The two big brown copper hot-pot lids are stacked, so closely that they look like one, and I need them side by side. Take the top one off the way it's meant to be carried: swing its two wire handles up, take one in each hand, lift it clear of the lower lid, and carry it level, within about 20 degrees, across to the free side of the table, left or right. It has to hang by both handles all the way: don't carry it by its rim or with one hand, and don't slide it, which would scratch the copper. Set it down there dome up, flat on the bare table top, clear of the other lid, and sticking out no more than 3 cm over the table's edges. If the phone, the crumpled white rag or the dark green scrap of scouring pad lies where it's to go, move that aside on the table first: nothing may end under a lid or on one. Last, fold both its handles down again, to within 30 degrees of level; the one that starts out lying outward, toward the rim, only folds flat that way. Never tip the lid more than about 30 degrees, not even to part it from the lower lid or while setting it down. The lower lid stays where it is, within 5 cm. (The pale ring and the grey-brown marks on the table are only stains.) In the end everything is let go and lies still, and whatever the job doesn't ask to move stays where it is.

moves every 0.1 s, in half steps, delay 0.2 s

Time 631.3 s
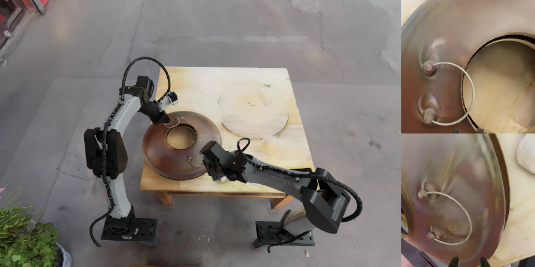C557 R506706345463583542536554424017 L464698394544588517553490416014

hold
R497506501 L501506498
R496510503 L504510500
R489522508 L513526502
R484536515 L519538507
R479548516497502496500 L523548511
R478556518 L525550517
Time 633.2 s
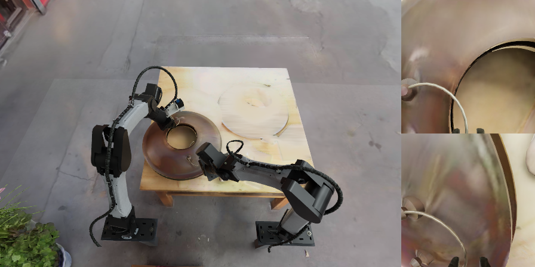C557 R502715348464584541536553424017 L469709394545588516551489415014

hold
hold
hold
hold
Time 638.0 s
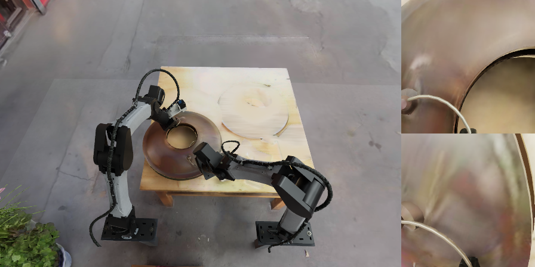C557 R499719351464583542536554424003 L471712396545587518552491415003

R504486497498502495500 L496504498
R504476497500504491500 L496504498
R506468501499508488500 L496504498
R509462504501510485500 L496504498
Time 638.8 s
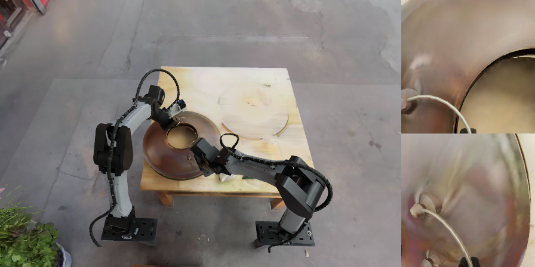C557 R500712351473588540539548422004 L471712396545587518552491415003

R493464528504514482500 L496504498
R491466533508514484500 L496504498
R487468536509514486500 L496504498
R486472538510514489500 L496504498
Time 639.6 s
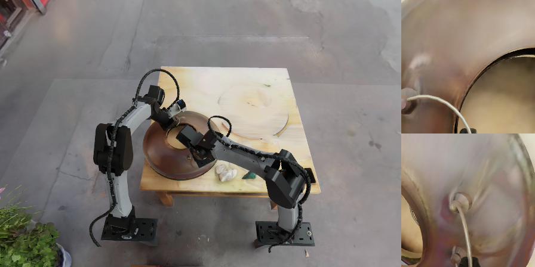C557 R498705356491593535544536418003 L471712396545587518552490415003

R491488524514510502500 L496492503498498495500
R491488524514510502500 L496486505497498488500
R491488524514510502500 L497478507497498483500
R491490524513510504500 L497470512497498479500
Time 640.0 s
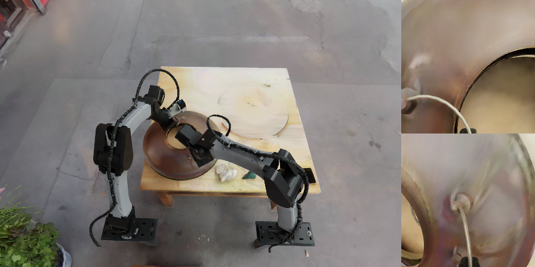C557 R498705356491593536544536418003 L471712396546587518552490415003

R491490523513508506500 L494462517500498476500
R493492519508506506500 L491456523501496474500
R493496514506504505500 L488450530504496473500
R492498507504504506500 L487446536507496472500
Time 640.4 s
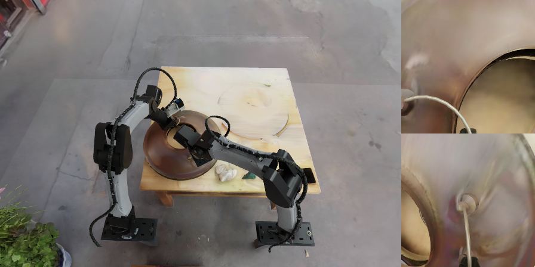C557 R498704357493591540543540419003 L471712396553584514551481416003

R495498506502504505500 L485442540510494474500
R496500505 L485440541512494475500
L486438542516494476500
L490438540518496482500
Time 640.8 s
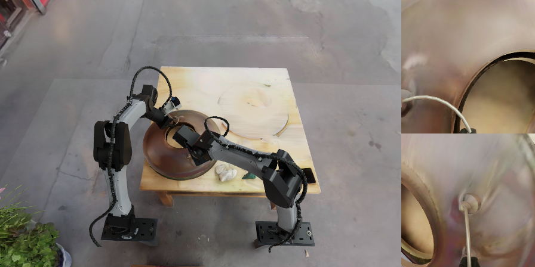C557 R496703358491590543542542420003 L469712397560579510551472418003

R504504497 L493440539519496484500
R504504497 L493440539519496487500
R504504497 L493442539520496490500
R504504497 L493442539522498491500
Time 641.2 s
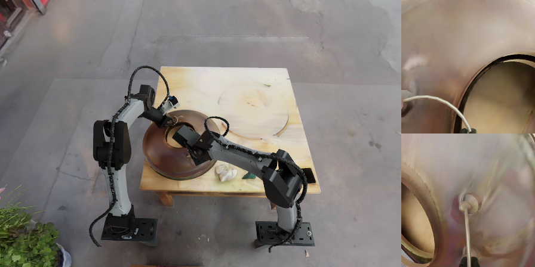C557 R496703358491590543542543420003 L469712398563577509550469419003

R504504497 L493442539522498491500
R504504497 L493446537521498492500
R504504497 L494456531519498493500
R504504495 L498468523516498499500
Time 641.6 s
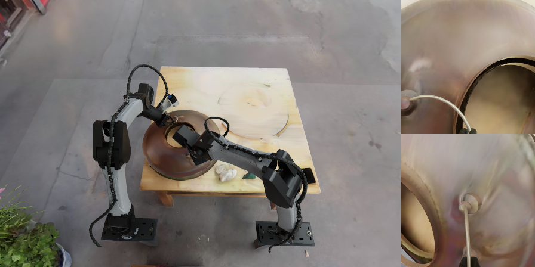C557 R496703359491590543540543419003 L469709399565575511550469419003

R504504495 L499476517513498500500
R504504495 L499478515513498502500
R504504495 L500480513511498501500
R504504495 L502488505506500501500
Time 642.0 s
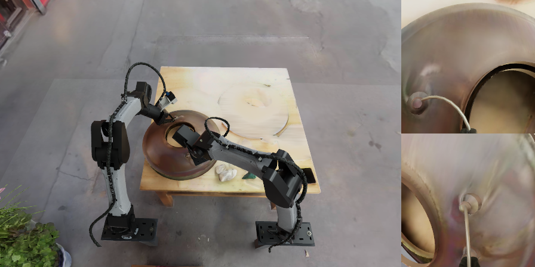C557 R496703359491590543539543419003 L468707402566573515550471418003

R503504495 L504496495
R503504495 L505500489
R503504495 L506500487
R503504495 L505500489
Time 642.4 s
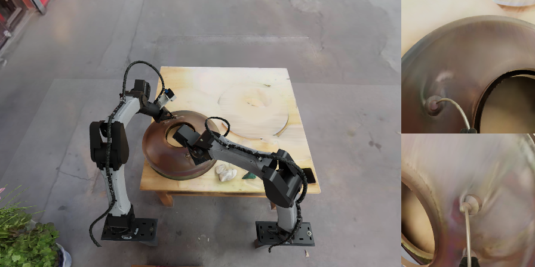C557 R496703359491590543539543418003 L468705404566573519551475418003

R503502495 L505500489
R503502495 L503500488
R503502495 L503500490
R503502495 L503500490
R502502496 L500500491
L500502491
L502502492
L503502493
L503502495
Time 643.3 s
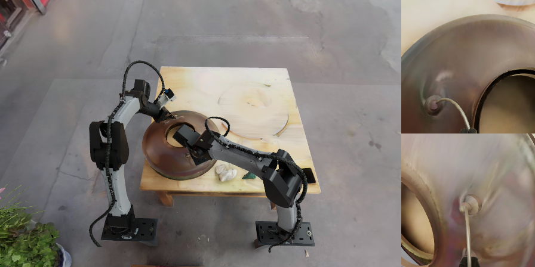C557 R496703359491590542540542419003 L467705403566573518551475418002

L502504496
L501504498
hold
R500500500500500500504 L501504498498500499504
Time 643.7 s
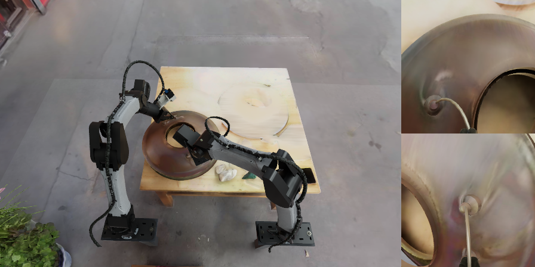C557 R497704358491590542540542419003 L467705403566573518551475418002

L501504498
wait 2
L501504498
R500490500 L501494498
R500482500 L501484498
R500454504495498497500 L500456500488498492500
R503426508487494494500 L499426506476496484500
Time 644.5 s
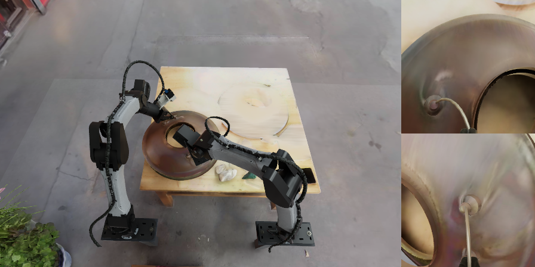C557 R497704358491590542540542419003 L467705403566573518551474418002

R525398526483484490500 L507404512466486475500
R547382540484474488500 L514406518457476469500
R585402541482466487500 L536434508453466464500
R611428537480462486500 L561454503452464461500
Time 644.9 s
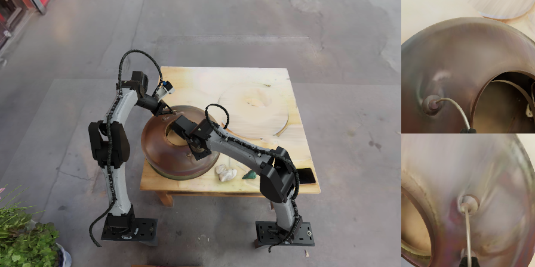C557 R500694361495595531547529417003 L468691405570570514553463424002

R634460540485462489500 L590474501462464464500
R648468547494464490500 L609478508474464470500
R653466551504466495500 L618468512491464478500
R651452559517466501500 L620446518503464484500
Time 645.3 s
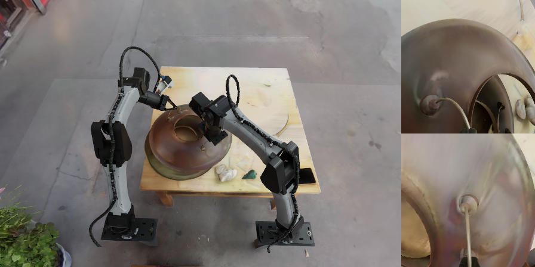C557 R518691366498599513564511424003 L478692404576564512559440446002

R646440570525468508500 L617438525512464488500
R643440577531468510500 L616438531518464491500
R636448581531470508500 L614442535520464492500
R635456580530470508500 L617442534520466490500
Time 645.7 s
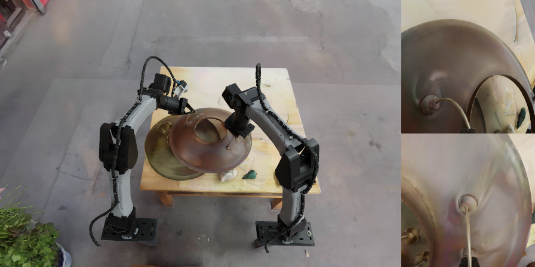C557 R543691371496600507576507435003 L497692402574564520566436461002

R633458579528470507500 L619440535522466491500
R632458581528472507500 L620440536523468489500
R631464583529472505500 L625448540525470490500
R632478585525474503500 L629456546525470490500
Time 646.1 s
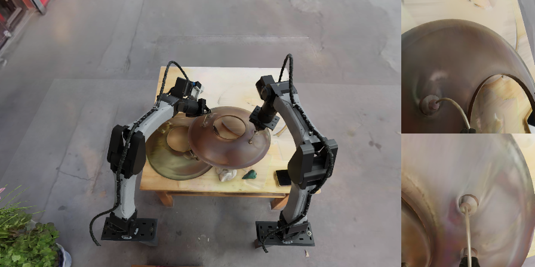C557 R565689377491599507584511447003 L515692401569566531573437472002

R625494582524478500500 L628472548525474490500
R617502576521480501500 L623484544524476492500
R609508570521482501500 L618490541525478490500
R608510567524482500500 L615490542525480490500
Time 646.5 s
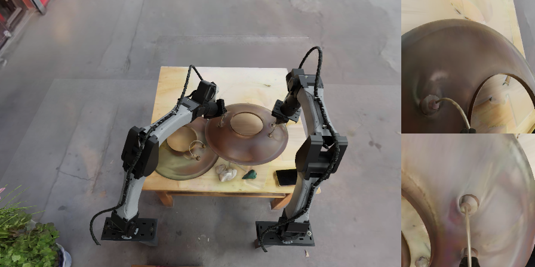C557 R585692385488599507590514458003 L532694402563566540577439480002

R600516564524486500500 L610492544526482488500
R595518561522488500500 L605494544526484488500
R565524553522490500500 L578504542525488490500
R540532546522494500500 L555510538525490490500
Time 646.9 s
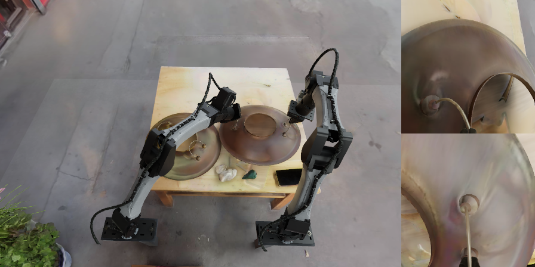C557 R602699390486599507592516465003 L548702403560566545578439485002

R516528536520498501500 L533514533524494492500
R507524532520500501500 L525524532521494492500
R502512532519500502500 L520536527518496495500
R500510527516502503500 L517542524513494495500
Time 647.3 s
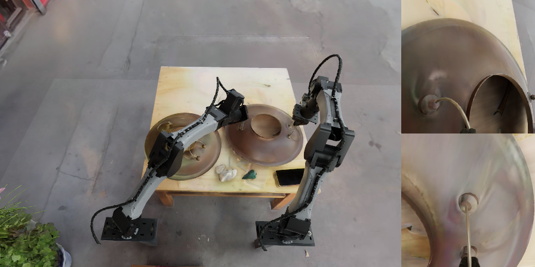C557 R607707392486599509594516469003 L553704405560562550577438484002

R500510524514502502500 L516538521512494494500
R498512519513502502500 L515536520510494494500
R498508519510504503500 L516528519507492495500
R498508519508504502500 L514526518507492495500
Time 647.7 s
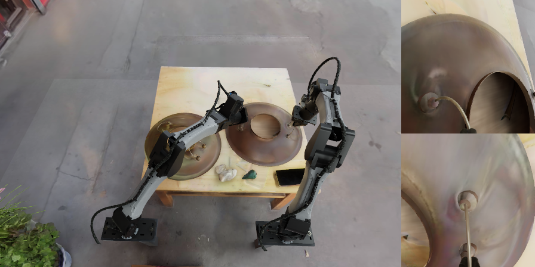C557 R607709393486598512594517470003 L553707406561561550577439481002

R496508518507502503500 L514526518507492495500
R496506518507504503500 L514526518507492495500
R496508518507504503500 L514526518507492495500
R496508518507504503500 L514526518507492495500
R496506518507502503514 L514526518507492495514
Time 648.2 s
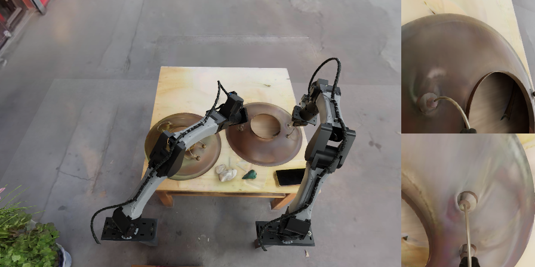C557 R607709393487598513594517470003 L553707406561561551577439480002

R497506516507502503507 L513524515506494496507
R496504513505502503500 L503520512504494500500
R497498507 L492498512
R496496503 L488494512
